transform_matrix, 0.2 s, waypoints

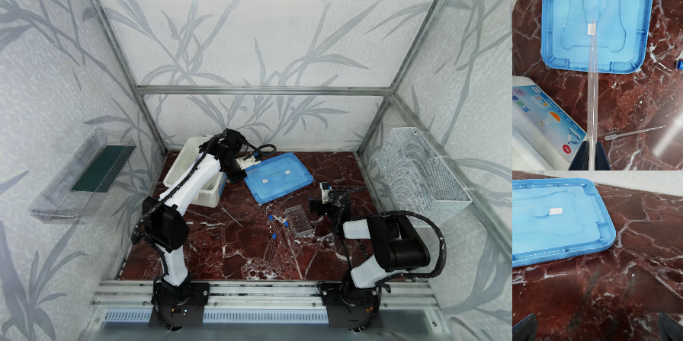R 381 -260 64, 86 16 -48, 21 -98 5, 95. L 386 103 220, 35 -20 -91, -85 -47 -23, 5. Camera -144 33 884, 64 0 -77, 0 -100 0
right matrix: 0.465 0.207 0.861 0.381 0.144 -0.977 0.157 -0.260 0.873 0.050 -0.484 0.064; gripper: 0.095
left matrix: 0.386 -0.852 0.353 0.386 -0.859 -0.471 -0.199 0.103 0.336 -0.227 -0.914 0.220; gripper: 0.005

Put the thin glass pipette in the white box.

right matrix: 0.465 0.207 0.861 0.381 0.143 -0.977 0.157 -0.260 0.874 0.050 -0.484 0.064
left matrix: 0.551 -0.720 0.422 0.405 -0.728 -0.662 -0.179 0.150 0.408 -0.208 -0.889 0.252; gripper: 0.000
